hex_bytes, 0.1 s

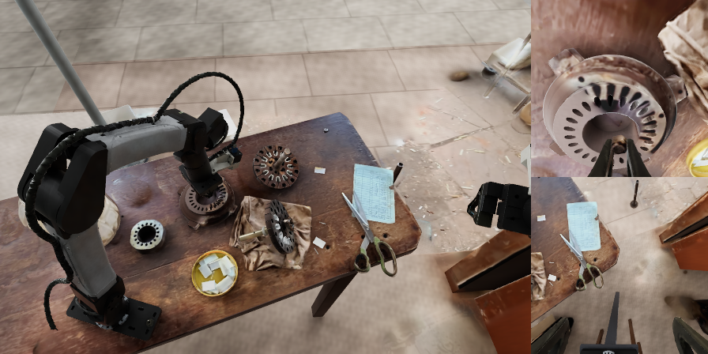R 384 462 231, 10 90 43, 96 2 -27, 93. L -151 710 424, 5 100 -1, 62 -4 -78, 14. Camera 772, 0 83 55, 100 0 0

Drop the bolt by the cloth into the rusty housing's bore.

8008008008008008000008087FD8567F88017F1FFF
